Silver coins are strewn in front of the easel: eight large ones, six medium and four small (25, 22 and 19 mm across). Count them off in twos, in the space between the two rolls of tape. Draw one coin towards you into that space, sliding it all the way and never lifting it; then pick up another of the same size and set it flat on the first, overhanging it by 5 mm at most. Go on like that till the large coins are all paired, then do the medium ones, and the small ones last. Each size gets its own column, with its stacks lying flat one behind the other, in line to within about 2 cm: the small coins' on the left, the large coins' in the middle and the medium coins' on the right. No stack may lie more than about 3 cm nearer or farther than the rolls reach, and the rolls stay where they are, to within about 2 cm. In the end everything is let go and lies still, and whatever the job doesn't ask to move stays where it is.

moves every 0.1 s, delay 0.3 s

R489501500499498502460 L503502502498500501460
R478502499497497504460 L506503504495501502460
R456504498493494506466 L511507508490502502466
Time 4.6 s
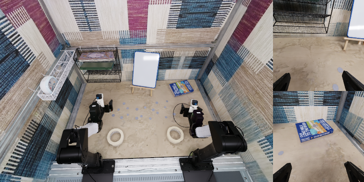C551 R595698377515527595599496485092 L436688383509529595600493493093

R440503497491492508487 L516508513487503503486
R427502497488492509493 L520513516483503504493
R422506496484493509500 L521522515479503505500
R421511494481493506500 L521528513475503506500
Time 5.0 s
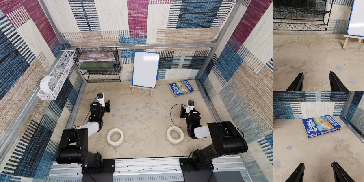C551 R582700376505533594600499495041 L439688385510535593599493491040

R423515491479494504500 L521530511474503507500
R425520490478494500500 L521530509474503508500
R425524488477494498500 L521530507474504508500
R426523488478493496500 L520531506474503508500
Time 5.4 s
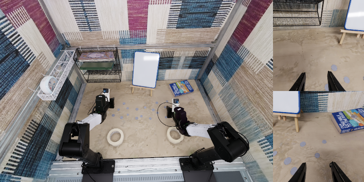C551 R552699376486545588599508512041 L447692392513552584599495488040

R426520488479493495500 L519530505474503509500
R426520488480492493500 L519530504474504508500
R425520488481491491500 L519530502474504508500
R433520487483492491500 L518531501474504508500
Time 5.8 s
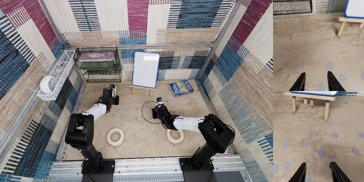C551 R523705373476562574597510523041 L455698397513570570599497484040

R442519487484492490500 L518531499474504508500
R463519487487495491500 L516529497475504507500
R477518489489497492500 L513527494477504507500
R493517490492499493500 L508524491481503506500
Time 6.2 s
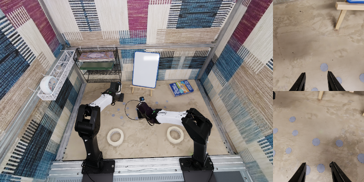C551 R497708372472574561594508533041 L463705402512584553598499480040

R499515493494500495500 L505522488484502505500
R501510495496501496500 L502519487488502504500
R500505497 L500515489491501504500
R498502499 L499511492494501503500
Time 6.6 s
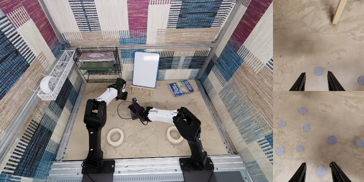C551 R491713370475580554593505536041 L467710404510592539597499477040

R498501499 L500507495496501502500
R497501500 L500505497497501502500
R497501500 L501505497497501502500
R497501500 L501505497497501502500
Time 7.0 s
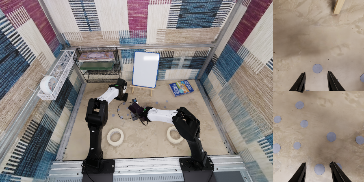C551 R492714369476581553593505535041 L467713402509594534597499477040

L501505497497501502500
L500505497
L500504498
hold
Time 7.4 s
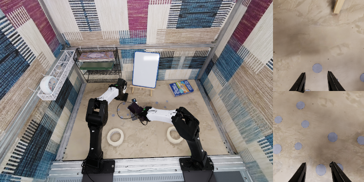C551 R491714369476582552594505535041 L467713401508594533597500476040

hold
hold
hold
R501504501
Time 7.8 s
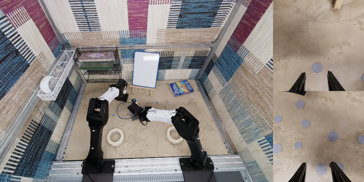C551 R491714369477582552594505535041 L467714401507595531597500476040

R501509501500500499500
R502515500499500498500
R502518500498499497500
R502518499498499497500
R502515500
R501511500499500499500
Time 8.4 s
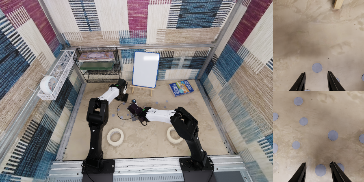C551 R492718368479583551594503535041 L467714401507595531597500476040

R501508500
R501507501500499499483
R500506501500500500483
R500504501500500500491
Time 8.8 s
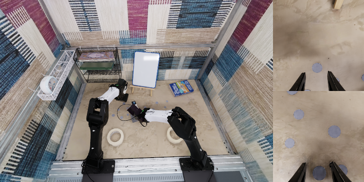C551 R492722368481585549594501535041 L467714401507595531597500476040

R500502501
R500502501
R500502501
R500501501
